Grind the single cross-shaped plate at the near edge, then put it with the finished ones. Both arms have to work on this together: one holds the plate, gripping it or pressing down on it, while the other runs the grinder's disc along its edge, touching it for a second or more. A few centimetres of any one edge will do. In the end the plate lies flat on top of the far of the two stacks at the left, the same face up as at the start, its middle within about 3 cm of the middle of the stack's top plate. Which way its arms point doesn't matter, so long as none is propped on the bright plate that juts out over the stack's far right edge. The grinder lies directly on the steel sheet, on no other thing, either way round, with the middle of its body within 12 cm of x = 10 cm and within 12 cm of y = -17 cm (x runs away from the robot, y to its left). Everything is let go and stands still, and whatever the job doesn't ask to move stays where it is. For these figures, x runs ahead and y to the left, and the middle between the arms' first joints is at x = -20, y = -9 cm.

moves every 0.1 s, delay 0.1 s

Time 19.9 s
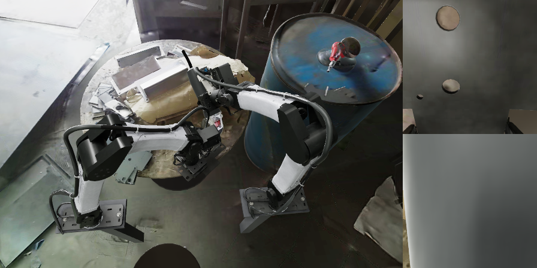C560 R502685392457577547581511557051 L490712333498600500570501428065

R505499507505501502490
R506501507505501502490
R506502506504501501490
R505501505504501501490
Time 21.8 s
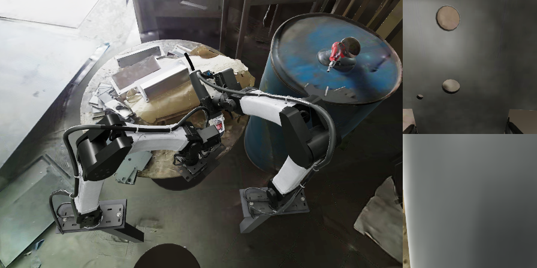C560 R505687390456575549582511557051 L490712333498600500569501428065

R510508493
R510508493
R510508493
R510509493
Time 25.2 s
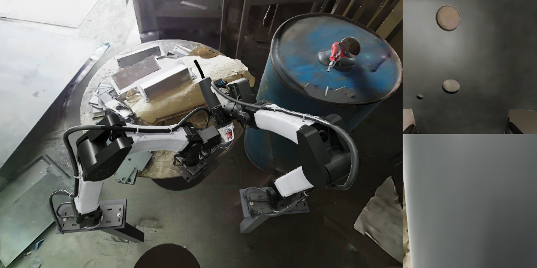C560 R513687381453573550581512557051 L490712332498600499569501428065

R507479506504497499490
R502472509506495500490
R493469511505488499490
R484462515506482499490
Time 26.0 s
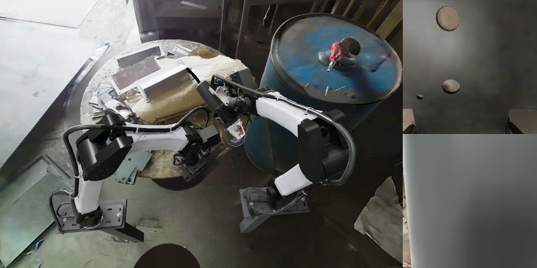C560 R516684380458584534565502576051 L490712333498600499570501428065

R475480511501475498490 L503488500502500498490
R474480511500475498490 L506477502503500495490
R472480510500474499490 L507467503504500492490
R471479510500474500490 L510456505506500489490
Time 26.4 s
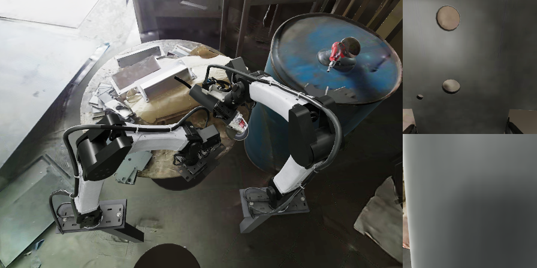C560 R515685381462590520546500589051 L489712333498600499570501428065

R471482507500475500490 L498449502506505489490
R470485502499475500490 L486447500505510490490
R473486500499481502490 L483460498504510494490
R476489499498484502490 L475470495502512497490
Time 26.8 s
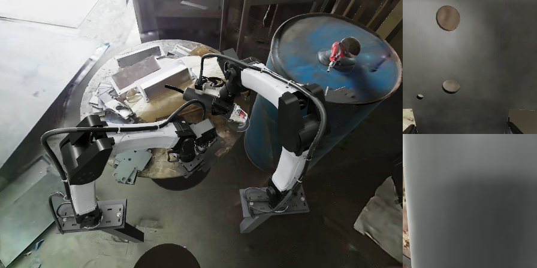C560 R511684383466593510524498597051 L486700333504600502567499426065

R479490498497485501490 L469477492501514499490
R479491498497485500490 L460474491501517500490
R480491499498489502490 L473475495502513498490
R480493497498489501490 L476475496503515496490
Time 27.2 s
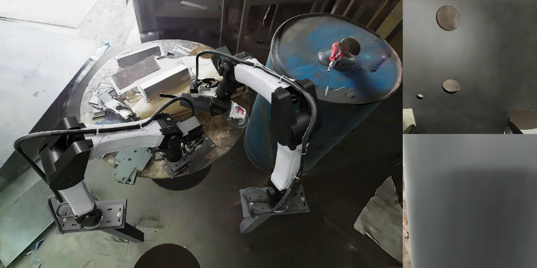C560 R510685383470595504510499599051 L475696331500600500559500419065

R482495494498488500490 L470477493502516498490
R482498492498487498490 L460475491501517500490
R483497493498490500490 L473479494502514498490
R484499492497490499490 L474481497503515498490
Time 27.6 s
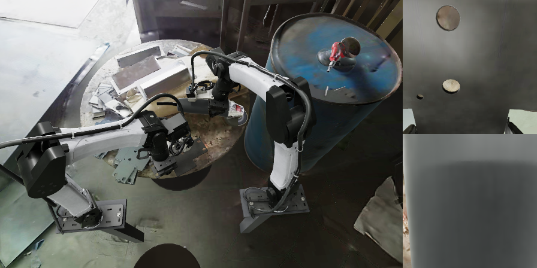C560 R508687381474597502497498600051 L465691329498600499549500413065

R485501490498489498490 L468483496502516499490
R485504489498488496490 L459482496501517500490
R485506487497487495490 L457484499502514499490
R487509485497486494490 L458487501502512498490
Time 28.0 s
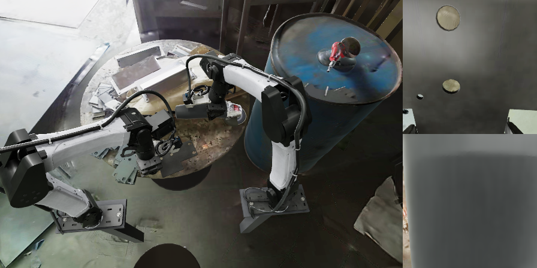C560 R506690379480598500484497599051 L453687329496600499540500408065

R488509486497486494490 L457489501502509498490
R490509488498487494490 L457491503502508498490
R491510489498489494490 L458493504502508497490
R493511490498490494490 L458495505502508497490
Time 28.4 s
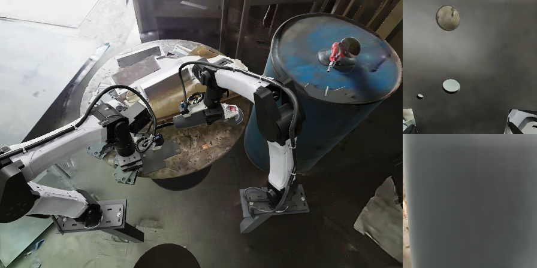C560 R504694377487599498469498595051 L438685331496600500539501408065

R494508491497493495490 L472497501501508498490
R495509493498496497490 L474497503501509498490
R496511494498498498490 L471498506501508497490
R496514494499498498490 L465497508501506497490
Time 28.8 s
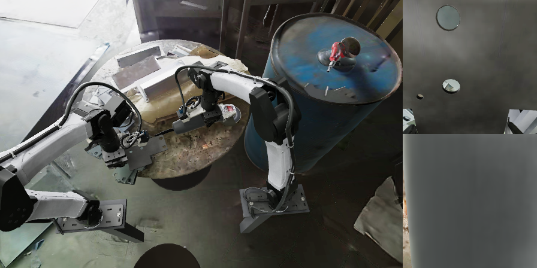C560 R503696378488599501462494592051 L427685335496600499538501408065

R499518490497498497490 L466496512503508497490
R501520489496498496490 L468496516506509497490
R500519490497498496490 L471496519507509497490
R499515491496500497490 L474495524510509498490
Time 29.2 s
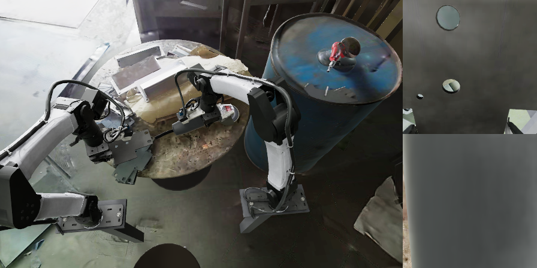C560 R502700379489599505459491591051 L414685341496600502539504408065

R500510489495501496490 L476495529511509499490
R500508488495501497490 L477495532512508499490
R500506488495501497490 L478493535512507499490
R500506488495501497490 L480490539514507499490
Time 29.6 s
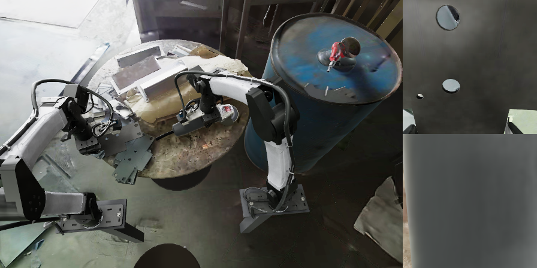C560 R502701379489599505458491590051 L404687350495599511537512408065

R500506488495501497490 L481489542514507499490
R500506488495502497490 L490489530511506498490
R500505489494502497490 L493493526509506497490
R500505489494502497490 L495495526508506497490
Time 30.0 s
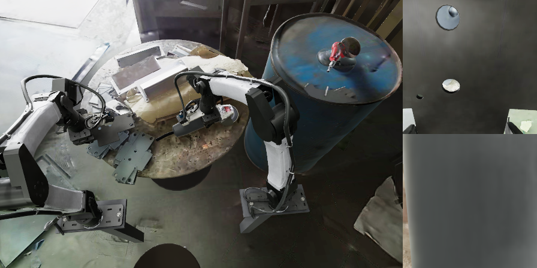C560 R502701379489599505458491590051 L397687359493598520535521409065

R500505490495502498490 L494496528509505496490
R500505490495502498490 L498494522508504496490
R500505489495502497490 L503496515505504496490
R500505489494502497490 L506498511503504496490
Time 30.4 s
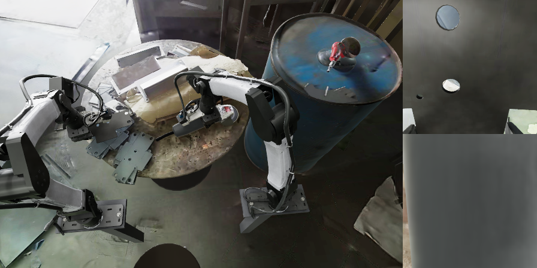C560 R502701379489599505458491590051 L394690363493597521534522409065

R500505489495502498490 L506500510502504496490
R500505489495502498490 L506499510502504496490
R500505489495502498490 L506498511503503496490
R500504489495502498490 L506497511503503496490
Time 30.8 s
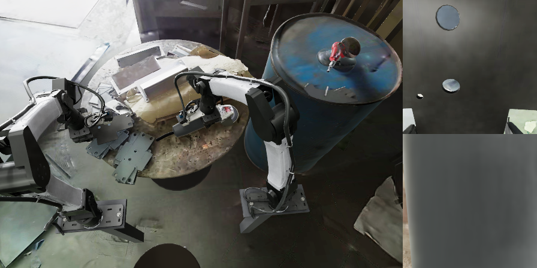C560 R502701379489599505458491590051 L394693363494598516533517407065

R500504489495502498490 L506496511503503496490
R500504490495502498490 L506496511503503496490
R500504490495502498490 L506494510504503496490
R500504490495502498490 L506491510505503497490
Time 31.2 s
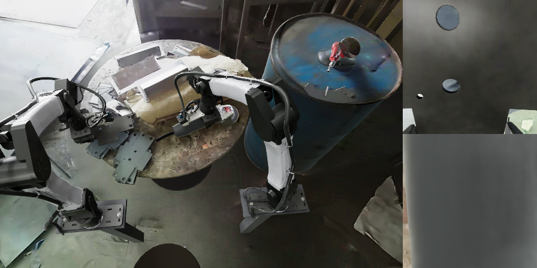C560 R502701378489599505458491590051 L394696363495599514534514407065

R500504490495502498490 L506490510505503497490
R500504490495502498490 L506490510506503497490
R500504490495502498490 L506490510506503497490
R499503492496502498490 L506490510505503497490
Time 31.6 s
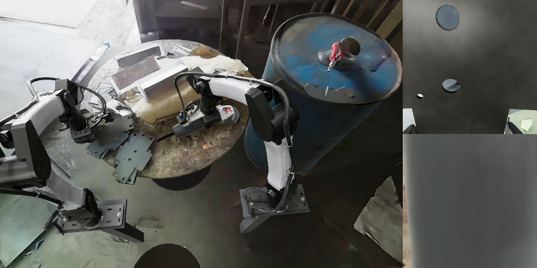C560 R503702377491600503458494590051 L394696363495599514534515407065

R497501497 L506490509505503497490
R497500499 L506490509505503497490
R498499500 L506490509505503497490
R498498500 L506490509505503497490
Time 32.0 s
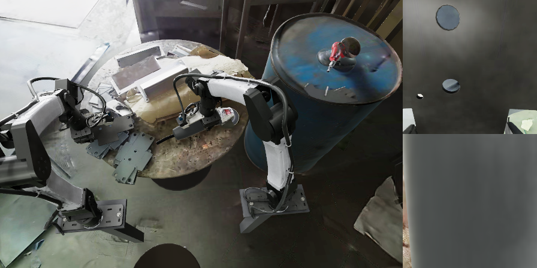C560 R503702376492600501458495591051 L394696363495599514534515407065

R498498500 L506490509505503497490
R498498500 L506490509505503497490
R498498500 L506491508505502497490
R498498500 L505492506504502497490
R498498501 L503494504503501498490
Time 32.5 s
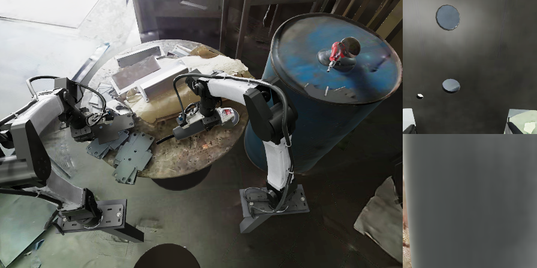C560 R503703376492600501459496591051 L395695365497599515532516407065

R497498502 L503494504503501499490
R496498502 L502494503503501499490
R496497502 L502494503
R496497503 L502494503
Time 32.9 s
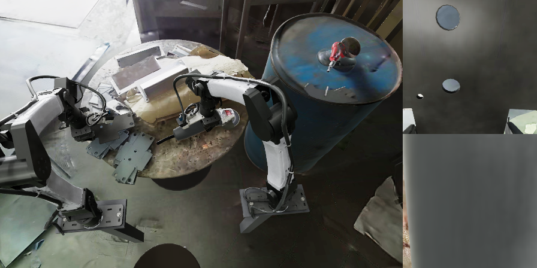C560 R503703375493600500459497591051 L395694365498599516532516406065

R497497503 L501494503
R497497503 L501494503
R497496503 L501494503
R497496503 L501494503
R497496503 L501494503
R497496503 L501495503
R497496503 L501495502
R497496503 L500496501
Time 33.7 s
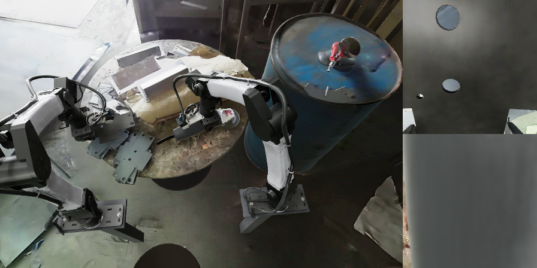C560 R503703375493600500459497591051 L396694365498599517532517407065

R497497503 L500496501
R498498502 L500497501
L500497501
L500497501
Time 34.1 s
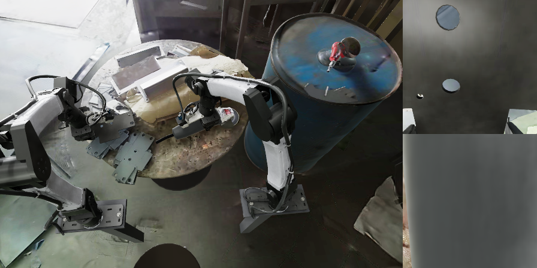C560 R502702376492600501459496591051 L396694365498598517532517407065

L500497501
R500504498499499500490 L499503501499499500490
R501508497498500499490 L498509501497499500490
R502512496497500498490 L497515501495499500490
R503515495496500497490 L496522500492499500490
R503515494496500497490 L496526497490499500490
R503514494497500497490 L496526496490499500490
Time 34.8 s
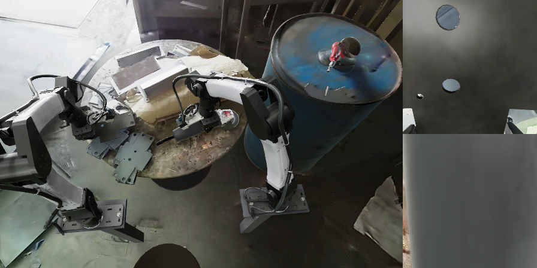C560 R503706375494600498459500591051 L395697367499599514532513406065

R502513493497499497490 L496523495491499500490
R503514493497499496490 L496521494492499500490
R504516492496500496490 L496520493492499501490
R504517492496500496490 L497520492492499501490
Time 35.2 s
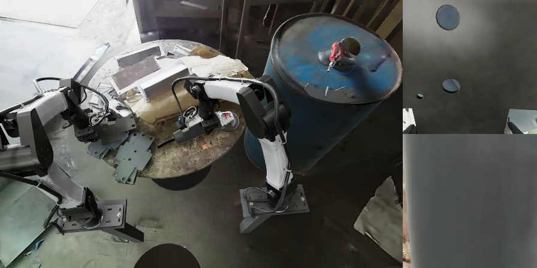C560 R503708374496600496459502591051 L395701366500600509532508406065

R504517492496500496490 L497517493493499501490
R505517492496499497490 L497517493493499501490
R505517491496499497490 L496517492493499501490
R505516491496499497490 L497517492493499501490
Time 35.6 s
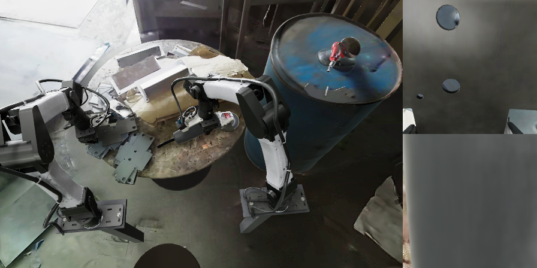C560 R503708375497600496460502591051 L395704366500600505532505405065

R505517491496499497490 L497517491493499501490
R505517491496499497490 L497518491492499501490
R505516491496499497490 L497518490492499501490
R505516491496499497490 L496516491493499502490
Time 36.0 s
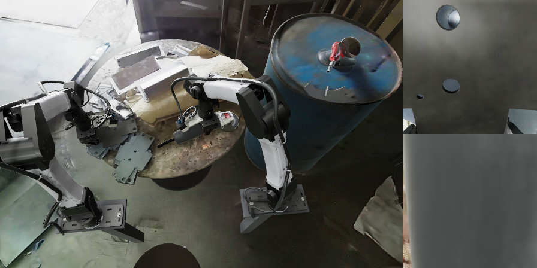C560 R503708375497600496460502591051 L396706365501600502532502405065

R505517491496499497490 L496513492494499502490
R505516491496499497490 L496511492495499502490
R505517491496499497490 L497511492495499501490
R505517491496499497490 L497511492495499501490
R505517491496499497490 L497511492495499501490
R505516491496499497490 L497511492495499501490
R505517491496499497490 L497511492495499501490
R505516491496499497490 L497511492495499501490
R505516491496499497490 L497511492495499501490
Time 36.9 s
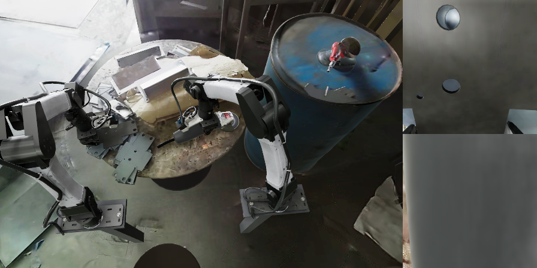C560 R503708375497600496460502591051 L395707365501600502532501405065

R505516491496499497490 L497510492495499501490
R505516491496499497490 L497509492495500501490
R505516491496499497490 L498509492495500501490
R505516491496499497490 L498509492496500501490
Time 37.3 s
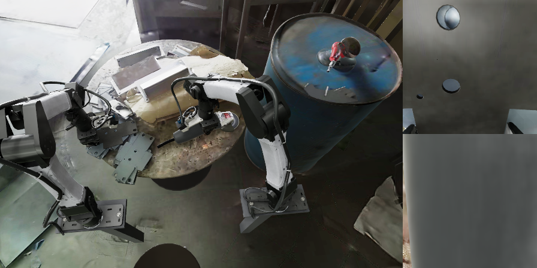C560 R503708375497600496460502591051 L395707365500600501532501405065

R505515492496499497490 L498509492496500501490
R504512493497499498490 L498505494497500501490
R503508494 L498501495499500501490
R503508493498499498540 L498502495499500501528
R503508494498499499540 L498502495499500501528
R504508494498500498532 L498502494498500501522
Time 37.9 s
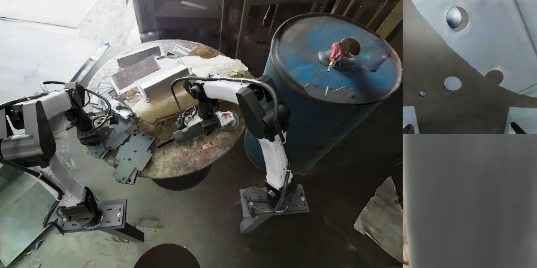C560 R501708374494600496459501591088 L395707366500600502533502405091

R509509494498500496500 L500503492
R510509495498500495500 L500503492
R511509495498500495500 L499503492
R511509495498500495500 L500503492
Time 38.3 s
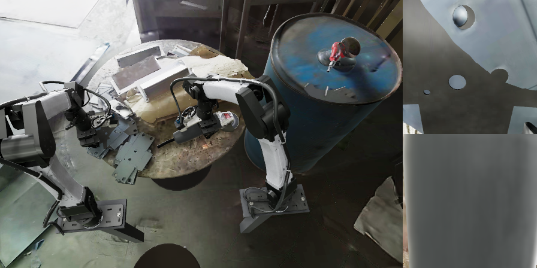C560 R501708374493600496459501591091 L395707366500600502533502406091

R509493498502500498500 L499487496503500502500
R507478501506500501500 L499472500509500502500
R505462504510500504500 L498458504514500503500
R504452505513500506500 L498453503516500503500
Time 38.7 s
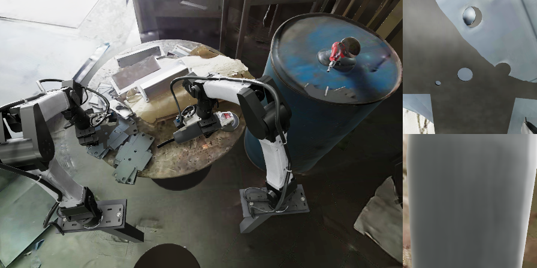C560 R500702375489599500459495591091 L394699368498599512533512406091

R510450499510501504500 L496453495510500501500
R517452492506501501500 L493451487505501500500
R524450487502501498500 L490447485
R526447487502501497500 L488442486503502501500
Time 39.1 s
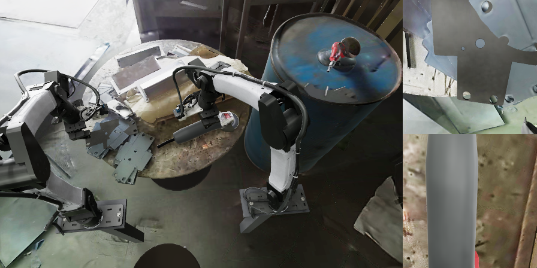C560 R501684374483598508460486590091 L391683365498598519534519408091

R520464493502501498500 L492460491503502501500
R514484498502500498500 L497481496503503501500
R513502499500500496500 L502497495
R515508498499501494500 L502501494
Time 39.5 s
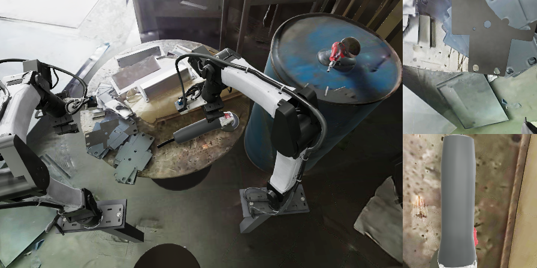C560 R502673372480597511459482590091 L389673365497597523533523408091

R515508499499501494500 L502501494
R515508499499501494500 L502501494
R515508499499501494500 L502501494
R515508499499501494500 L502501494
R515508499499501494500 L502501494
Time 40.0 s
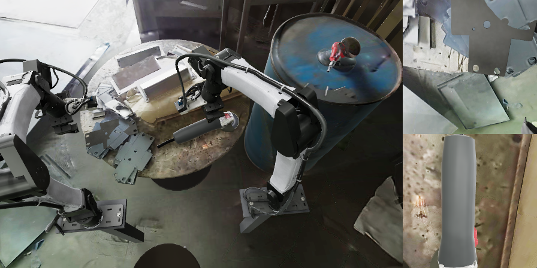C560 R502673372480597510459482590091 L389673365497597523533522408091

R513508500500501495500 L502501494
R511507500500501496500 L502501495
R509506499500501496500 L501501496
R507505499 L501502496
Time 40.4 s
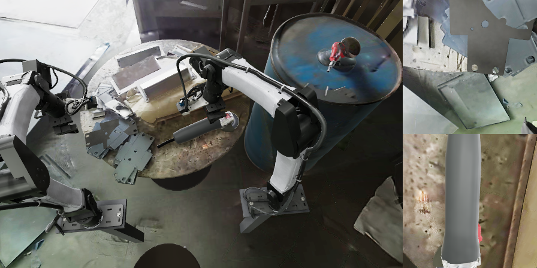C560 R503673372482598510459483590091 L389673364497597523532523408091

R507504499 L501503496
R507504499 L501502497
R506504498 L501502497
R506504498 L501503497
R506504498 L501502497
R506504498 L501502497
R506504498 L501502497
R505504499 L501502497
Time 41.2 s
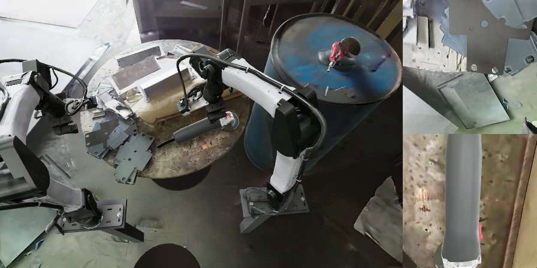C560 R504674372484598510459484590091 L389673364497597523532522408091

R504502499 L501502497
R502500500 L501502497
L501502497
L501502498
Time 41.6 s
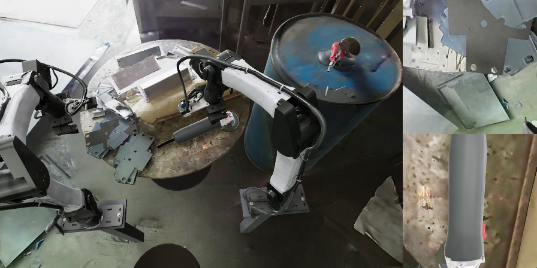C560 R505675372485598510459484590091 L389673364497597523532522408091

L501503498
L501502499
L500502499
hold
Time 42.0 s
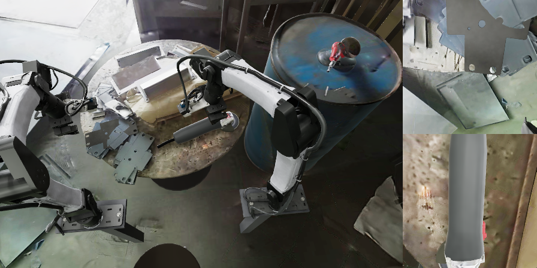C560 R505675372485598510459484590091 L389673363498597522532522408091

hold
hold
hold
hold
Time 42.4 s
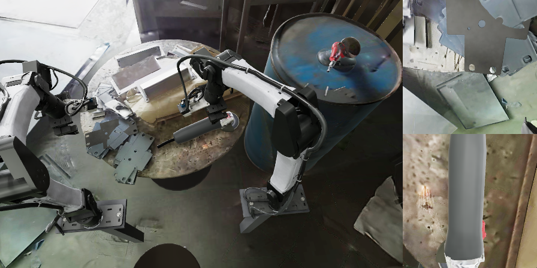C560 R505674372485598510459484590091 L389673363498598522532522408091

hold
hold
hold
hold
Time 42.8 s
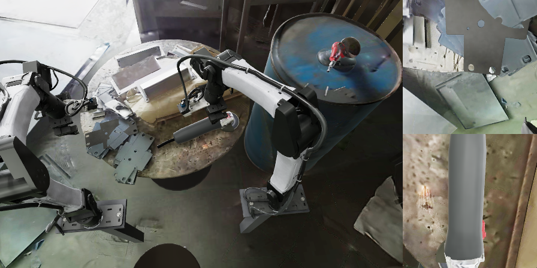C560 R505674372485598510459484590091 L389673363498598522532521408091

hold
hold
hold
hold
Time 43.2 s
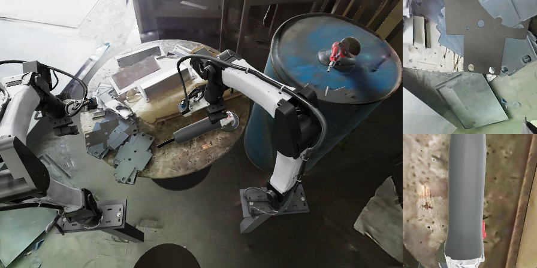C560 R505674372485598510459484590091 L389673363498598522532521408091

done
